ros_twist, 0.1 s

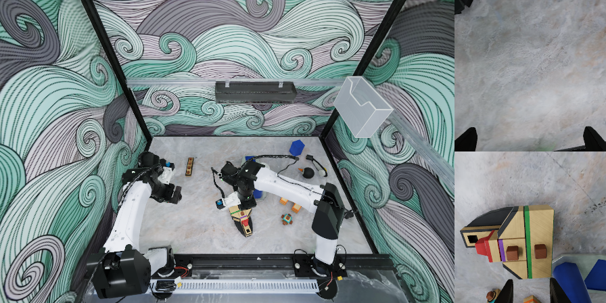R 207 -3 128, 4 0 -100, 96 28 3, 31. L 229 309 168, 26 -6 -96, -19 -98 1, 98. Camera -138 68 869, 66 -1 -75, 0 -100 0

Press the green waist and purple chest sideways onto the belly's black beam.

right_twist: {linear: {x: -0.002, y: 0.004, z: -0.027}, angular: {x: 0.01, y: -0.02, z: 0.03}}
right_gripper: {position: 0.030}
left_twist: {linear: {x: 0.000, y: 0.000, z: 0.000}, angular: {x: 0.00, y: 0.00, z: 0.00}}
left_gripper: {position: 0.098}
